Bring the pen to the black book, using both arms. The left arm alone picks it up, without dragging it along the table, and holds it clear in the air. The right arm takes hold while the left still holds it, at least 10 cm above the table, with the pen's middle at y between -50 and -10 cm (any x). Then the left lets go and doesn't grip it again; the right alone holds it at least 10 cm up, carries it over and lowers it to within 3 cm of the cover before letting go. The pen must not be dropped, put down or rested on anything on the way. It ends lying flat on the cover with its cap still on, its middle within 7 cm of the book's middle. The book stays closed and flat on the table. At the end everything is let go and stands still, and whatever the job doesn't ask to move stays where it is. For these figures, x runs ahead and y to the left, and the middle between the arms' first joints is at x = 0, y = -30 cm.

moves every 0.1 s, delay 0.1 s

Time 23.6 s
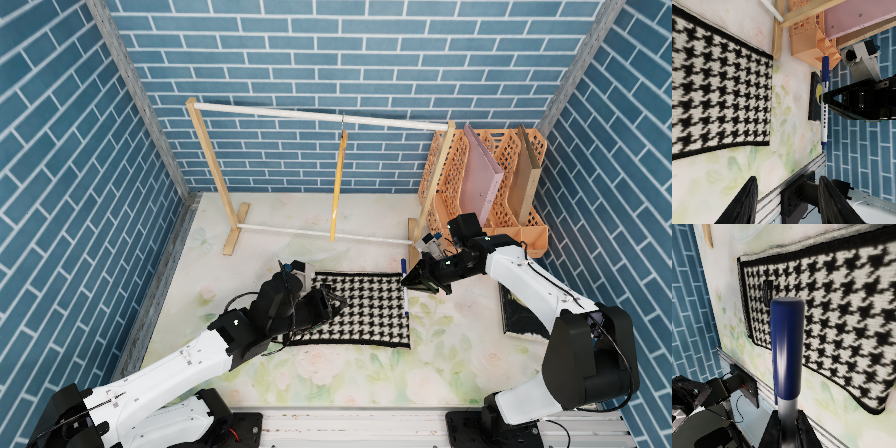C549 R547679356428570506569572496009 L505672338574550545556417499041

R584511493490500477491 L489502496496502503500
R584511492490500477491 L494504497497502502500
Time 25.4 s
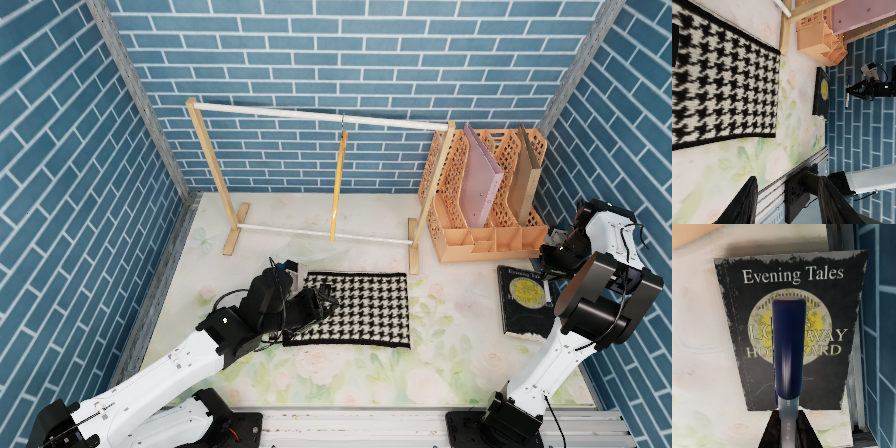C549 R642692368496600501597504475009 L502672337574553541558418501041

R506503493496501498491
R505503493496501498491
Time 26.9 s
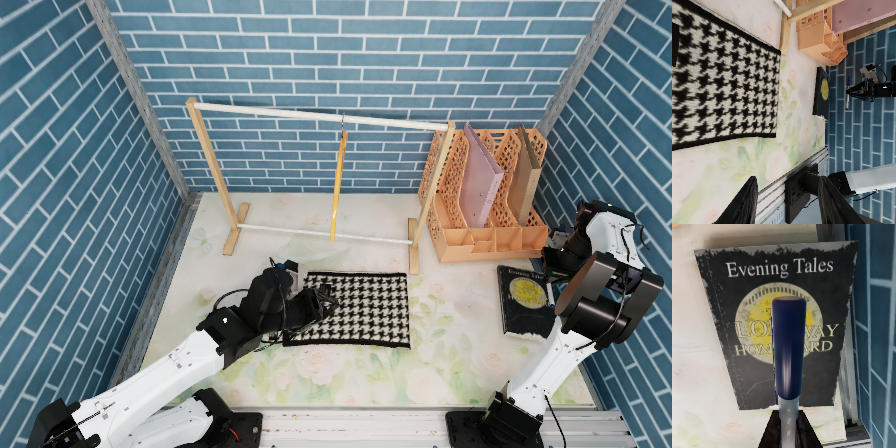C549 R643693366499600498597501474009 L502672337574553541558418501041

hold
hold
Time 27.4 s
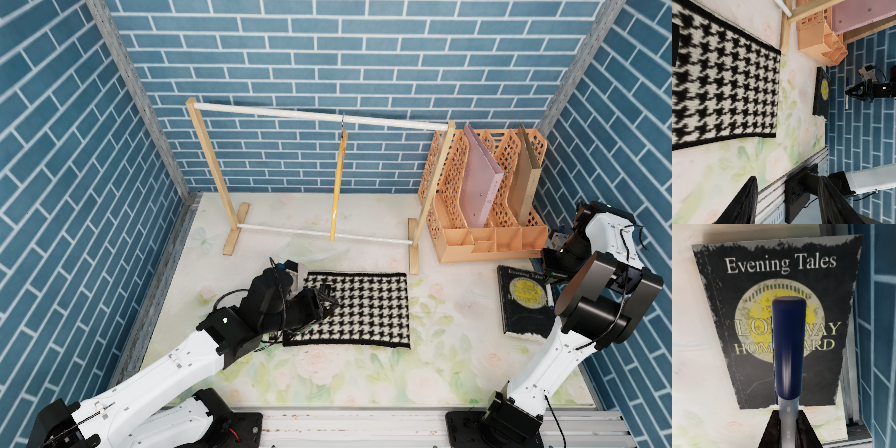C549 R643694365498600496597501474009 L502672337574553541558418502041

R500531503
R501537505504500498491
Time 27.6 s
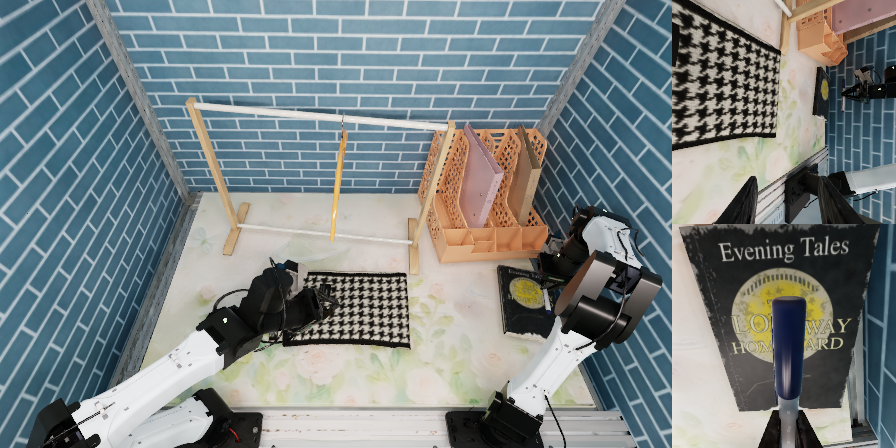C549 R642698363496600494596502474009 L502672337574553541558418502041

R504536509505500497491
R506531512506500496491
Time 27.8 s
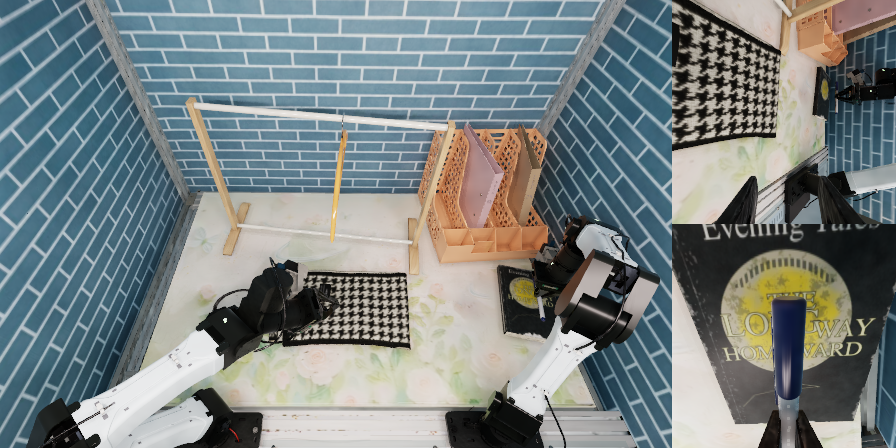C549 R641705362495600493596502474009 L502672337574553541558418502041

R507528513506500497491
R507522512505500497491
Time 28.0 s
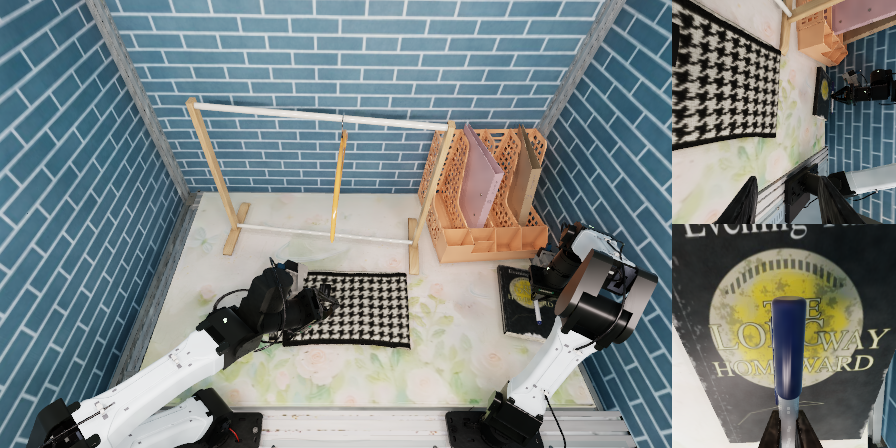C549 R641709362497600495596502474009 L502672337574553541558418502041

R506518510503500498491
R505513508
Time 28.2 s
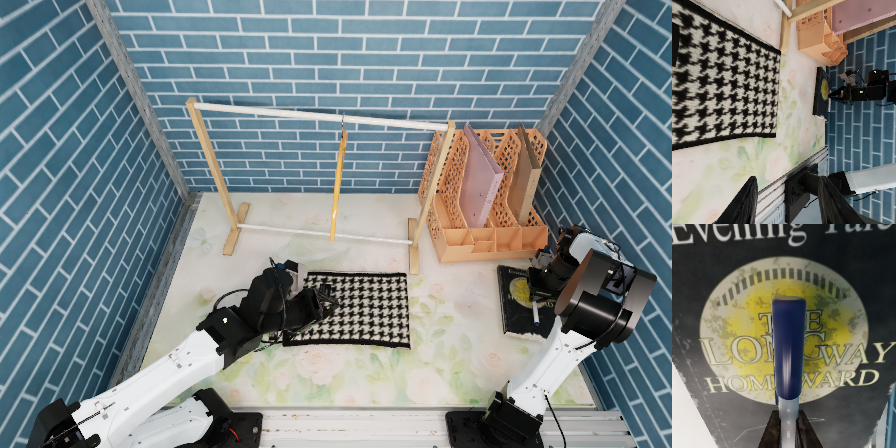C549 R641712363498600496596501474009 L502672337574553541558418502041

R503510507
R502509505
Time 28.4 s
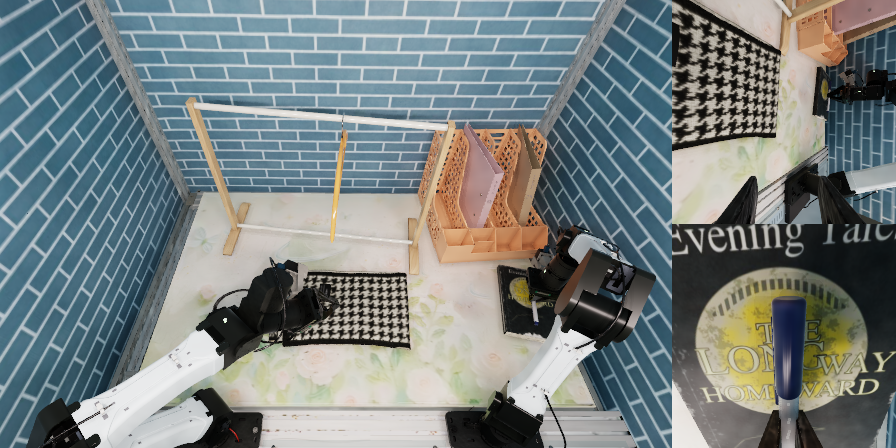C549 R642712364498600497596501473009 L502672337574553541558418502041

R502508504
R501508503
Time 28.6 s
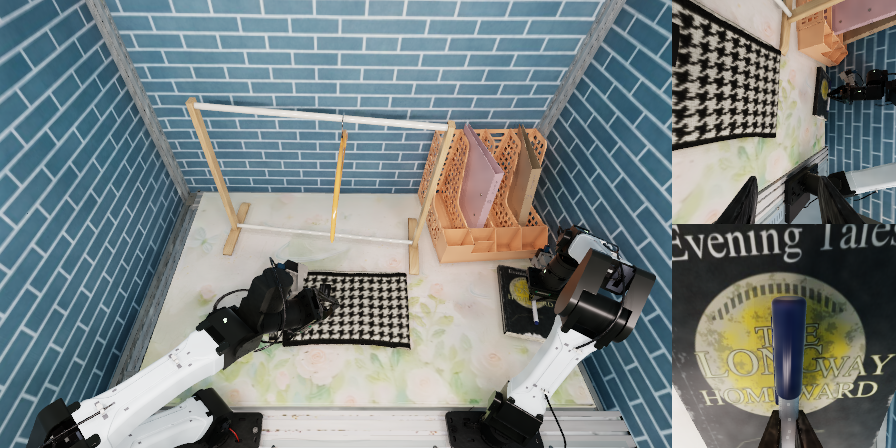C549 R642712364499600498596501473009 L502672337574553541558418502041

R501508503
R501506502
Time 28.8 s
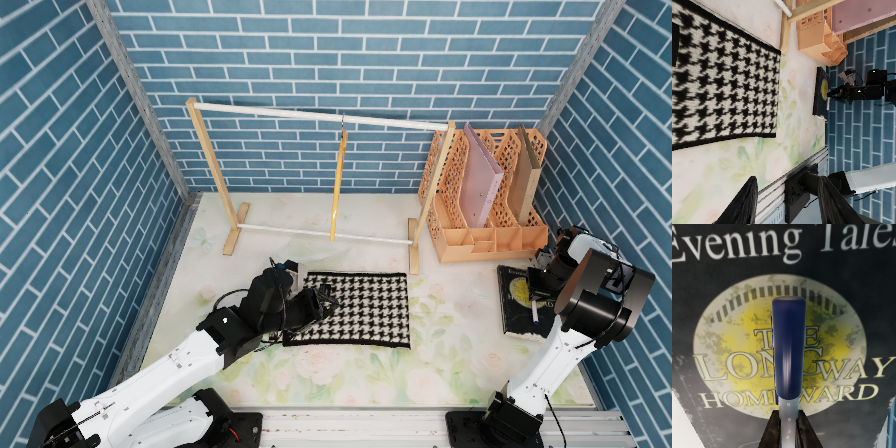C549 R642713364499600498596501473009 L502672337574553541558418502041

R500503502
hold
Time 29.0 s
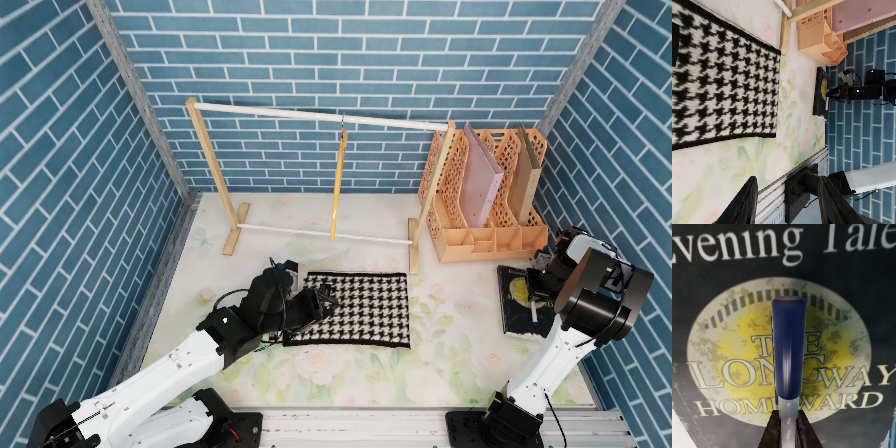C549 R642714364498600497596501473009 L502672337574553541558418502041

hold
hold
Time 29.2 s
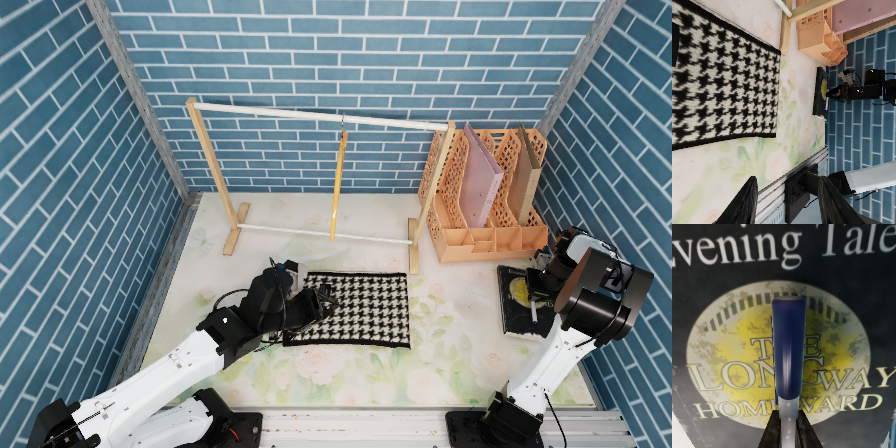C549 R642714365499600498596501473009 L502672337574553541558418502041

hold
R499500500500500500523
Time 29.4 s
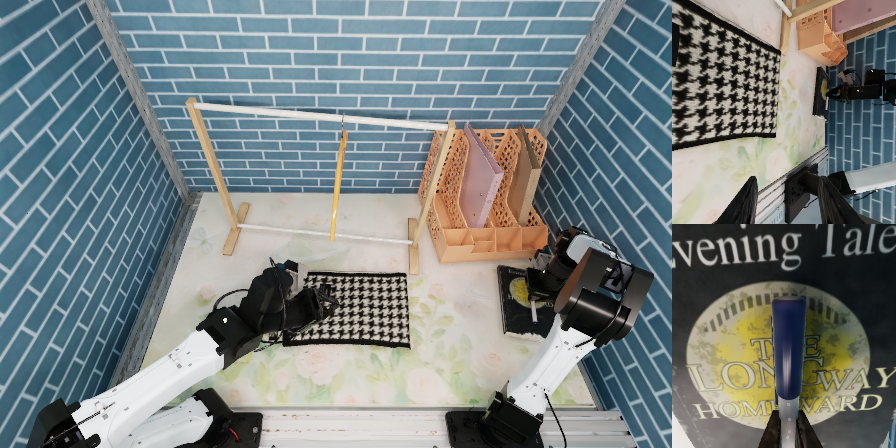C549 R642714365499600498596501473009 L502672337574553541558418502041

R500500500500500500523
R500500500500500500518
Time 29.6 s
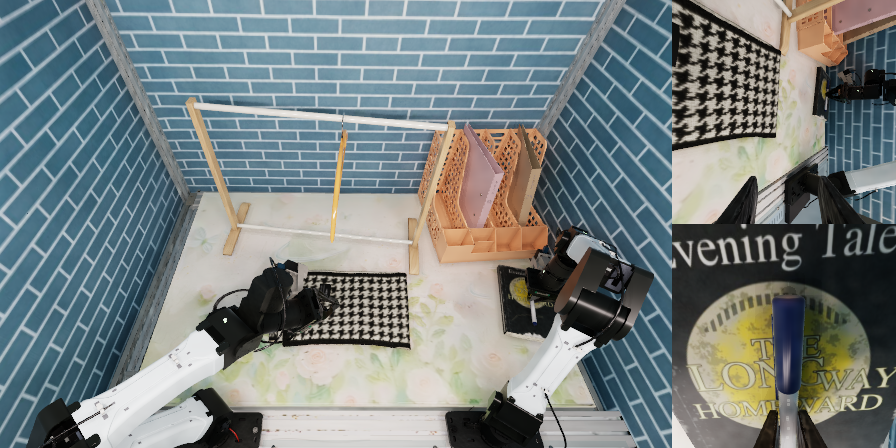C549 R642714365499600498596501473021 L502672337574553541558418502041

hold
hold
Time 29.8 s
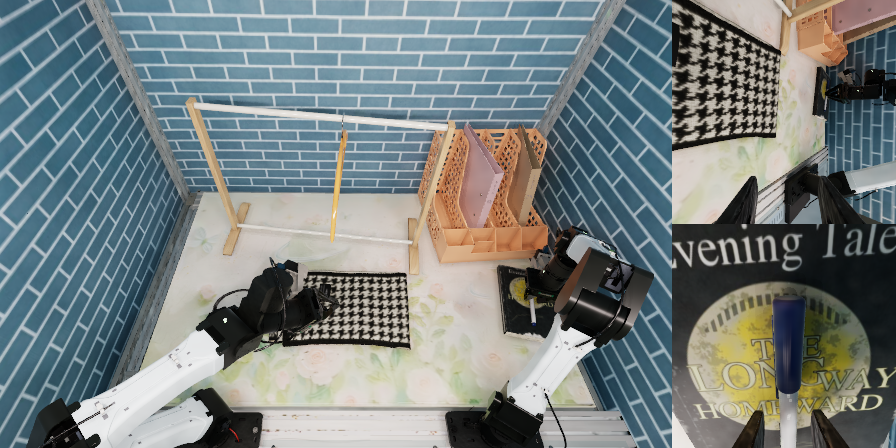C549 R642714365499600498596501473031 L502672337574553541558418502041

hold
R500493500
R500485500
R500466500
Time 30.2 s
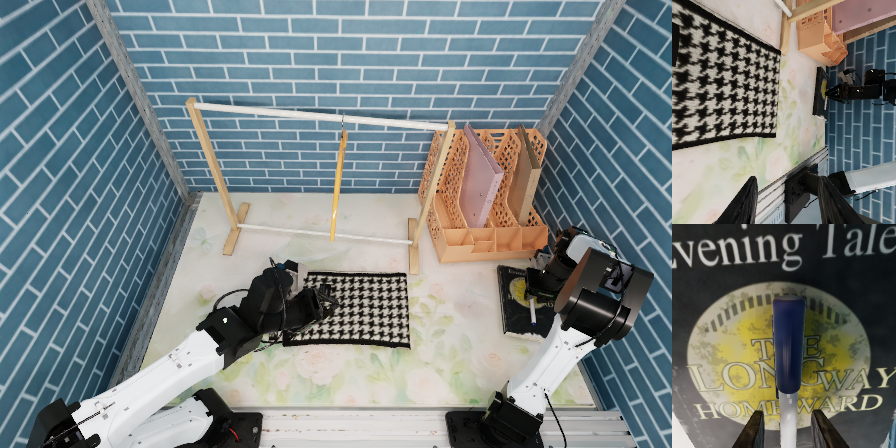C549 R642714365499600498596501473031 L502672337574553541558418502041

R500447501
R501441501
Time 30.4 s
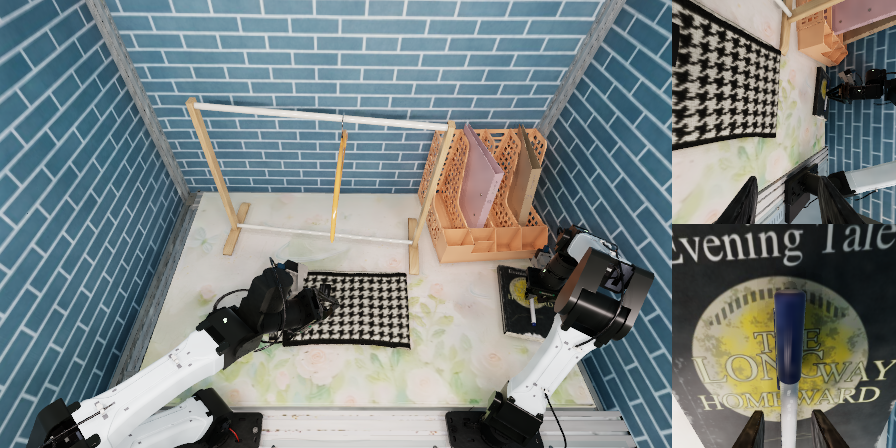C549 R642712365498600497596501473031 L502672337574553541558418502041

R498441498
R496453493
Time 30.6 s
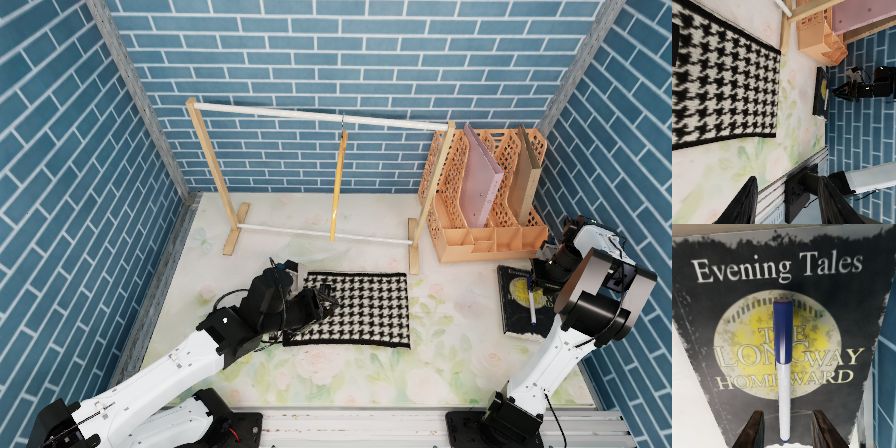C549 R643704367499600498596501473031 L502672337574553541558418502041

R495464492
R496475493
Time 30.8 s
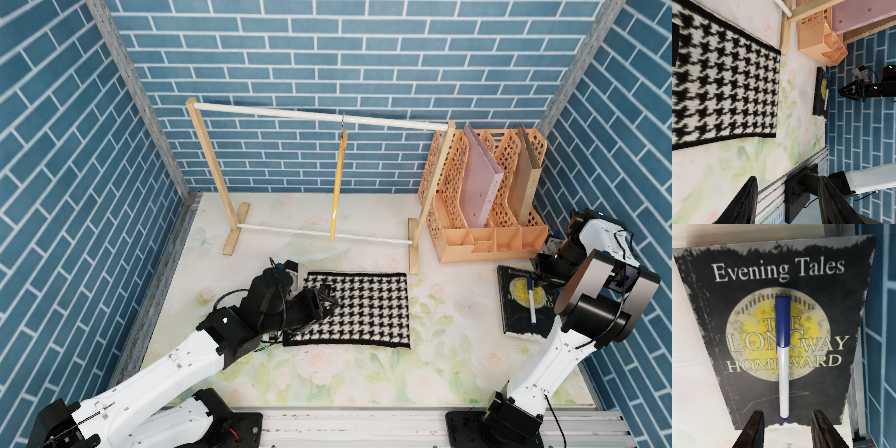C549 R643699366499600498596501473031 L502672337574553541558418502041

R497480495
R499481498
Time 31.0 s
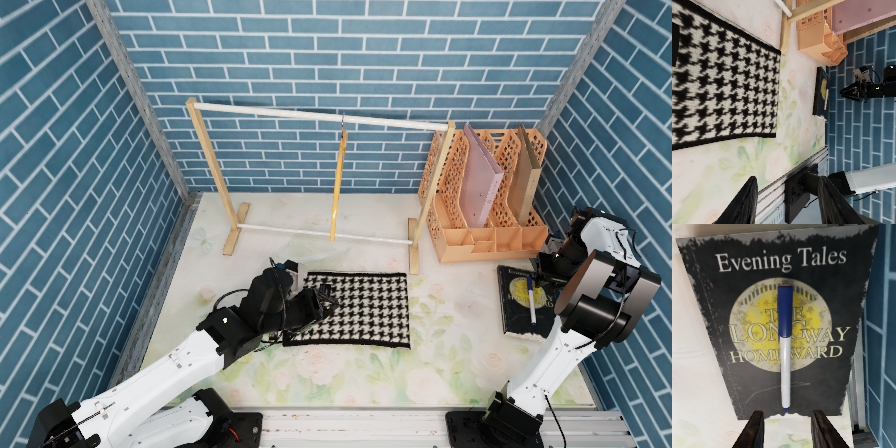C549 R643698365498600496596501473031 L502672337574553541558418502041

R500482499
R500482500503500498500
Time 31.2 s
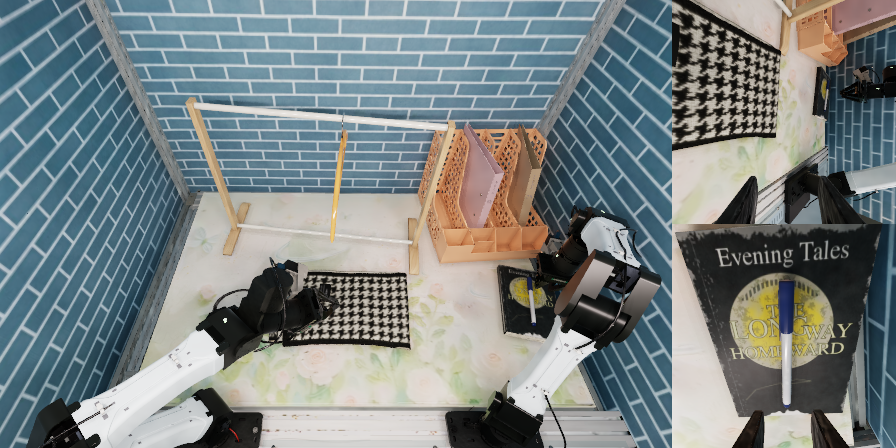C549 R642698365497600495596502473031 L502672337574553541558418502041

R500483501503500498500
R501484501503500498500
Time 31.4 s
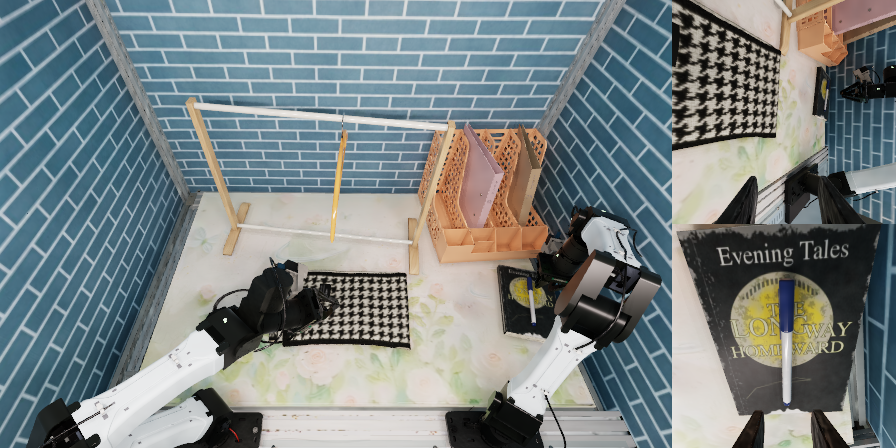C549 R642697365497600495596502473031 L502672337574553541558418502041

R501488501
R500495500
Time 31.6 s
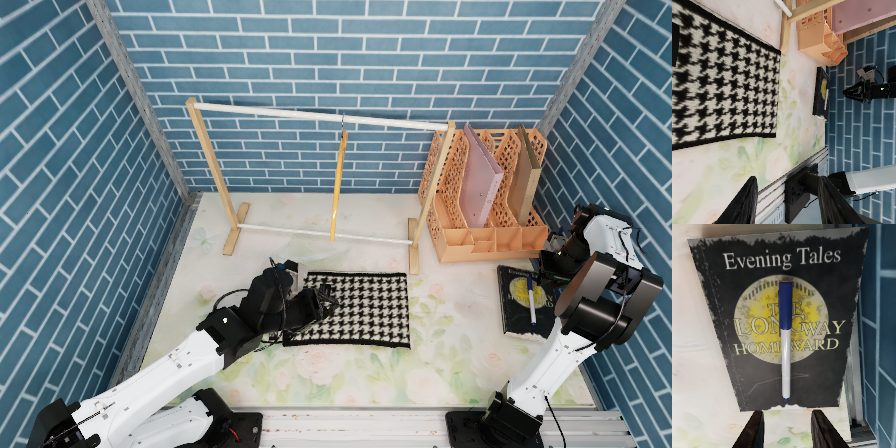C549 R642694365499600498596501473031 L502672337574553541558418502041

hold
R500502499
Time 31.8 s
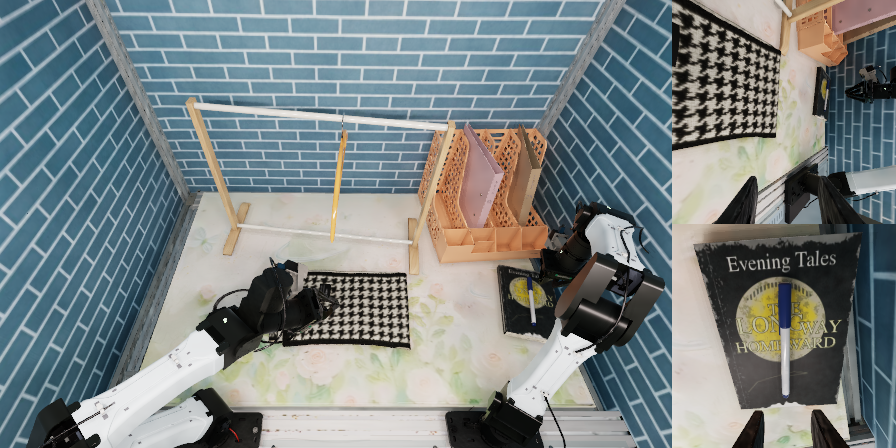C549 R642693365499600498596501473031 L502672337574553541558418502041

R500502500
R500502500
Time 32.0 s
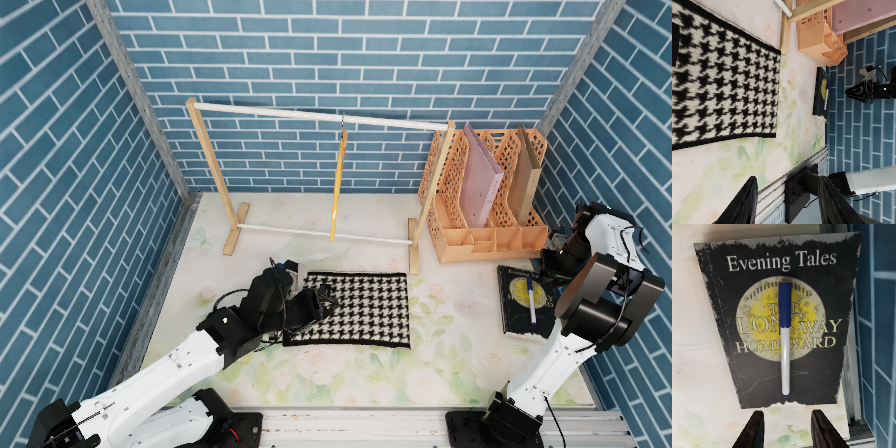C549 R642693365499600498596501473031 L502672337574553541558418502041

R500502500
R500502500
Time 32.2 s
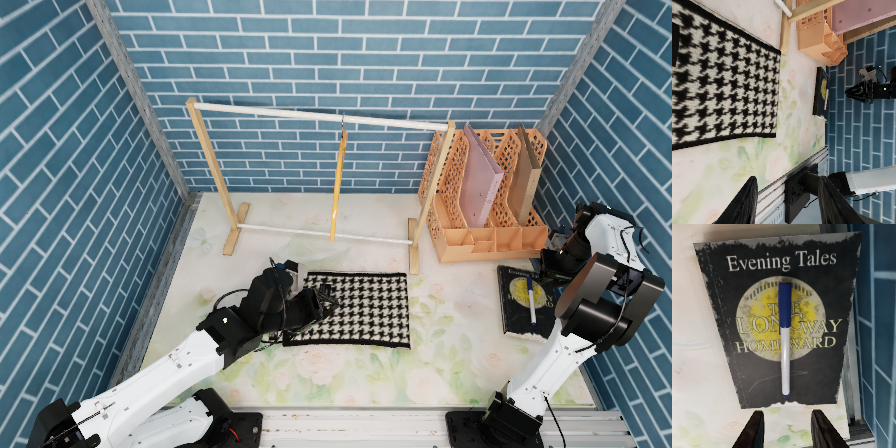C549 R642693365499600498596501473031 L502672337574553541558418502041

R500502500
R500502500
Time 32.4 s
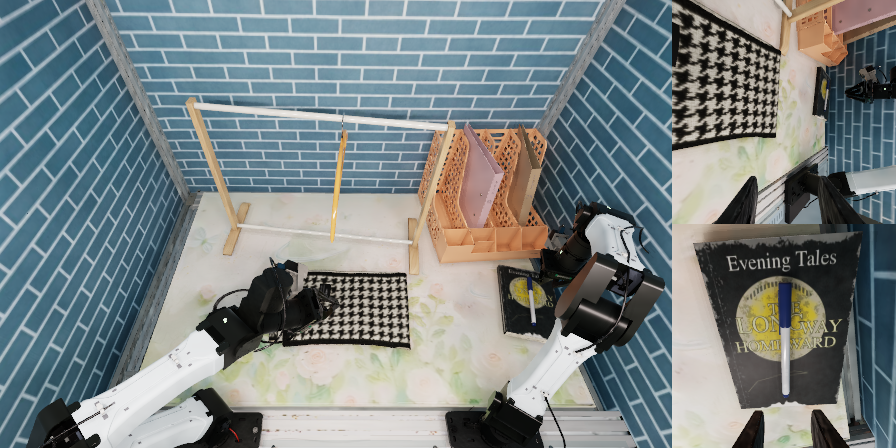C549 R642693365499600498596501473031 L502672337574553541558418502041

R500502500
R500502500
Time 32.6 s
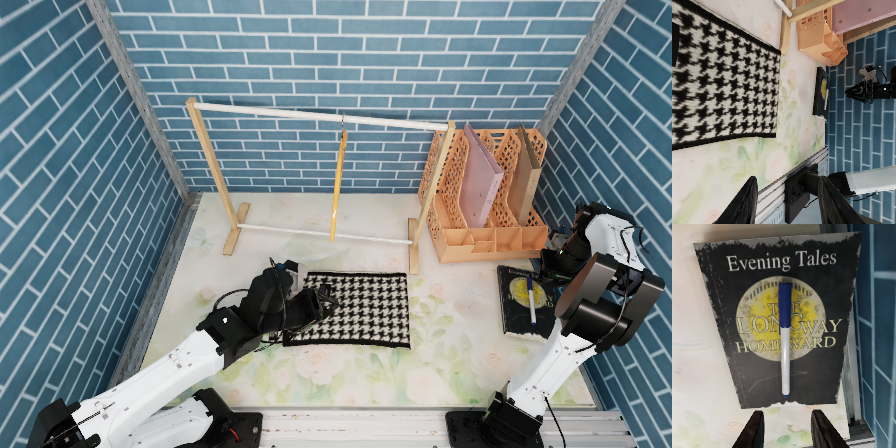C549 R642693365499600498596501473031 L502672337574553541558418502041

hold
hold
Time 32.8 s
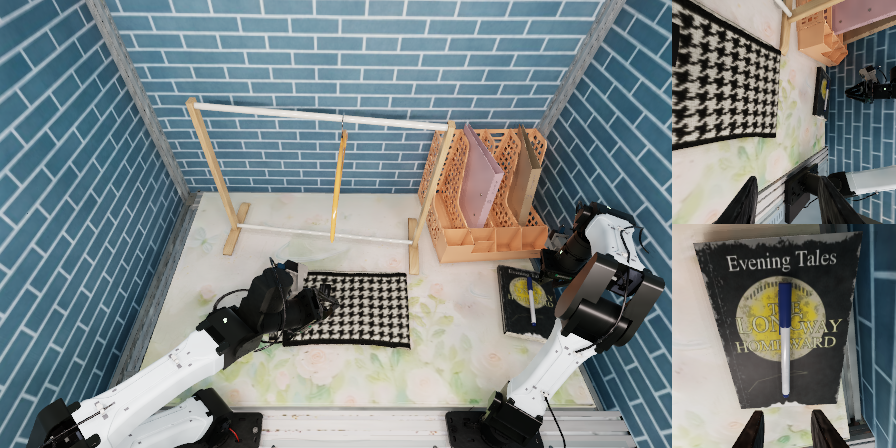C549 R642693365499600498596501473031 L502672337574553541558418502041

hold
hold
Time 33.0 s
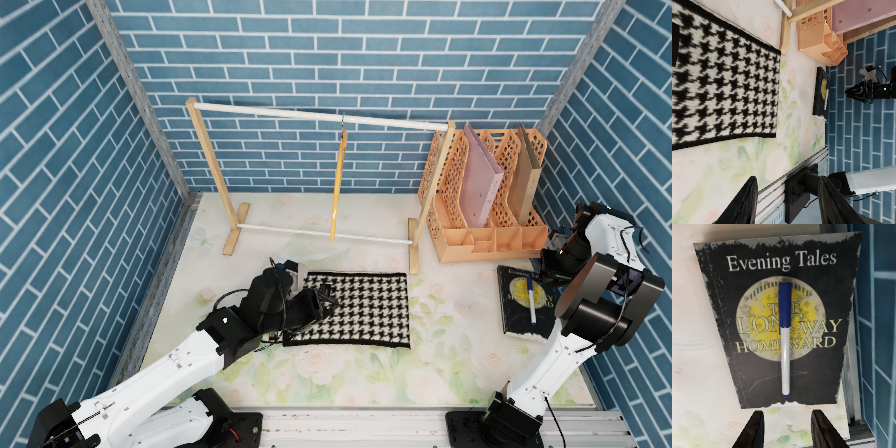C549 R642693365499600498596501473031 L502672337574553541558418502041

done
